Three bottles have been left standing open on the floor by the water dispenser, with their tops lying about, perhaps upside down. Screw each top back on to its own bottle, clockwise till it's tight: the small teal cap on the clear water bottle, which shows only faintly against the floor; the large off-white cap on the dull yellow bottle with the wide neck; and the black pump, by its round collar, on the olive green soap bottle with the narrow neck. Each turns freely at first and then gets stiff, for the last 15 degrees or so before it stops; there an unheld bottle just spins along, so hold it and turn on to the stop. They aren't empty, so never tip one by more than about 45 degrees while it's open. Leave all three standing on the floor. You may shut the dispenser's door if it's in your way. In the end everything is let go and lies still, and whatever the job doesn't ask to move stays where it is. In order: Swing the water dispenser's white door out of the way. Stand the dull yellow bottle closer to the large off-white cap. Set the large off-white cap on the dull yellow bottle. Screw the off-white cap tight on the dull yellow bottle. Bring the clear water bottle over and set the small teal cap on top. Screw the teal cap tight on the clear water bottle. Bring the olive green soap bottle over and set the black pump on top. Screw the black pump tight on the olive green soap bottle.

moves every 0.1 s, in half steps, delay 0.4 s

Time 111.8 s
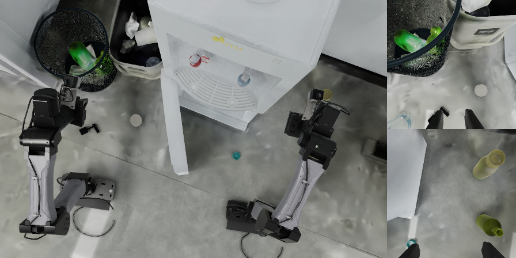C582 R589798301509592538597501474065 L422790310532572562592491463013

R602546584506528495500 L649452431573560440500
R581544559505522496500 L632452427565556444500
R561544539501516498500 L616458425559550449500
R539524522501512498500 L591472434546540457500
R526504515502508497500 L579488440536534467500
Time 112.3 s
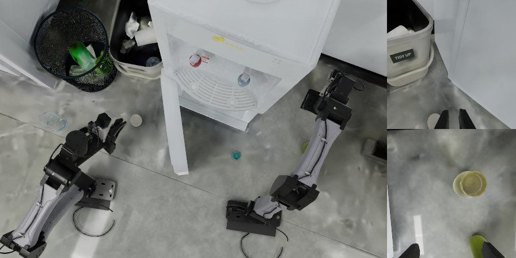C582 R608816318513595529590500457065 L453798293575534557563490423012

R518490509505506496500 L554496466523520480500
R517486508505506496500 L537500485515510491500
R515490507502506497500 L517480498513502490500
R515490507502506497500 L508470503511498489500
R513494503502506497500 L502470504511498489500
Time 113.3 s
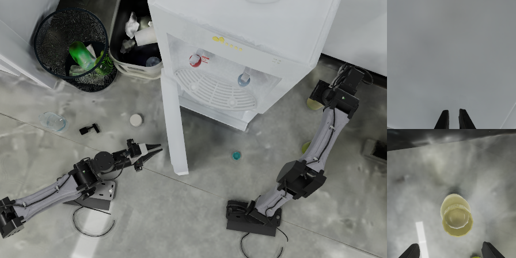C582 R616820323516594529587500451065 L475808277594514530531498405012

R498506499 L499492502
R498506499 L499496502
R497506498
R497506498
R497506498
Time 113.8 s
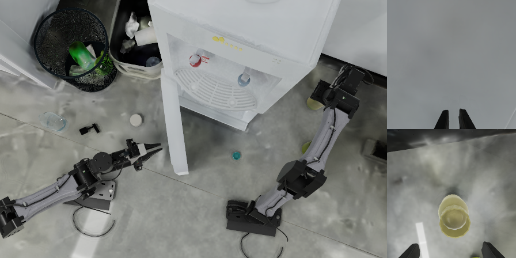C582 R616820324517594529587500450065 L475806278594510531532500405012

R498504499
hold
hold
hold
R510518510503500500500 L514488505504498495500
R523538520505500496500 L527476511505496491500
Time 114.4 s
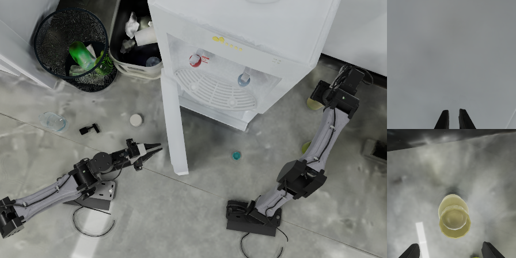C582 R616821323517594529587500450065 L475806278594510532532500405012

R523552520 L537474521506488489500
R519554517503498500500 L541470529505484491500
R513536513501498498500 L551456529505480486500
R508520509501498498500 L559446525505478484500
R504508505 L575450520503478482500
R502502504 L584460522501478486500
R502498504 L591468532500476487500
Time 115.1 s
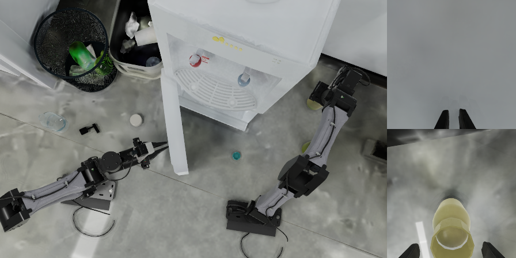C582 R618830325516595527586500449065 L481809280593513535535501406012

R503498502 L594472539499476489500
L592474548497474490500
L588476553499474492500
R502498501500498500460 L582478558499476492500
R500498500500498500460 L577482561499478492500
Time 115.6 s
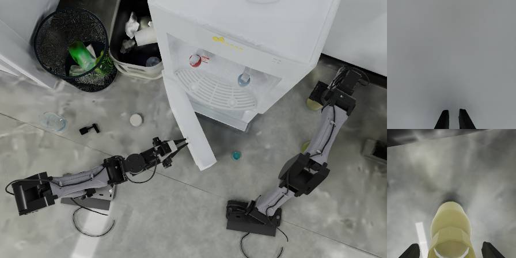C582 R618832325516595528586500449065 L499809284588513545545503411012

R500498500500498500460 L567484561499480492500
R500498500500498500461 L559484558498482493500
R500498500500498500461 L543486559498482493500
R500498500502498501461 L535488557498484493500
L525496552495486496500
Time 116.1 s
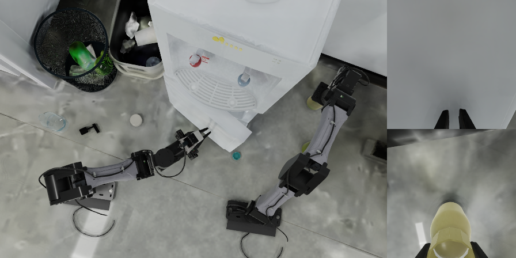C582 R619832325517595528586500449040 L517809293582513556556504417012

L522502547497486498500
R495486491496500502490 L516502538496490499500
R489476481491500505490 L512506530496492499500
R489456484495500504490 L506506525496494499500
R492436491500500500490 L506506525496494499500
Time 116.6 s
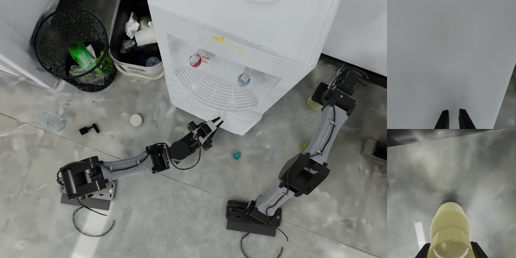C582 R619832325516595528587500450040 L524806301578510562562503421012

R481426483505498496490 L495520514491492505500
R468424473508498496490 L482534504487492513500
R446422449507496498490 L447558480476494527500
R430408431507494498490 L414580454470498540500
R415398414508492496490 L369584437462502549500
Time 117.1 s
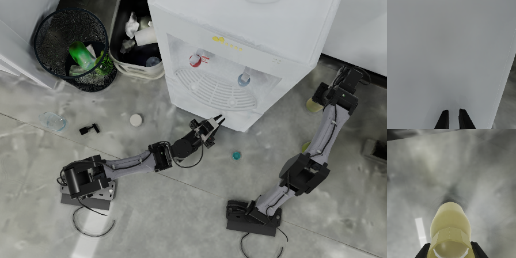C582 R618829324515596525587500451040 L525806301578509562562502422012

R404402408508490496490 L345576429457506553500
R393416400504488498490 L333570442454506553540
R390428393503488500490 L327576450451506553540
R393438390503488500490 L328588468451504553540
R392446387500488500490 L326596480450500555525
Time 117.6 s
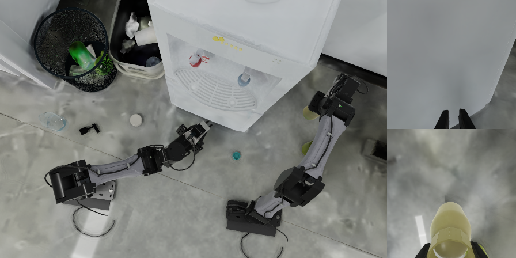C582 R609821312514596525588500452040 L509814296572532561563504423012

R392452387503488500490 L333598488453498552515
R394458388503486500490 L340596491453500547500
R394472388503482500490 L349596503458496541500
R396480392503480500490 L359592513462494536500
R394496398504472501490 L381590520468490528500
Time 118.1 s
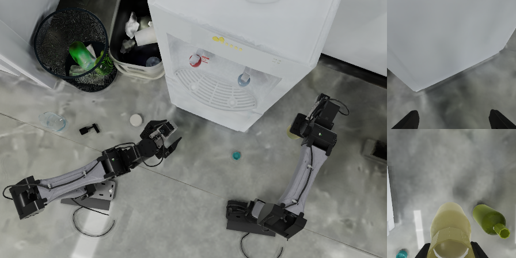C582 R590812293512596527592500460040 L478819294561559553565502424075

R395508404504464501490 L401584524473490522500
R391520416504456501490 L428590515474492518500
R386524428504448501490 L445598509473492515500
R384524441506440502490 L470582492477498510500
R385520452506438502490 L487556487484502505500
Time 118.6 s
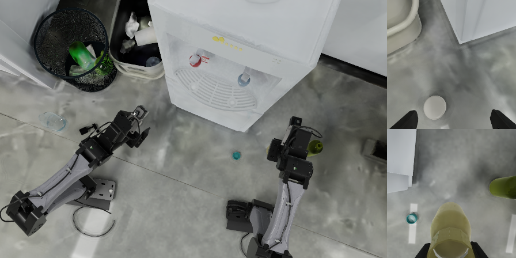C582 R571810276508595530597499476040 L454830303543576550574502433075

R388514459508436503490 L500526487490504500500
R387510466509434505490 L501516488491504498500
R397508474511440506490 L500516487491502498500
R402504480512444507490 L500516487491502498500
R411504487511452509490 L498518486490502500500
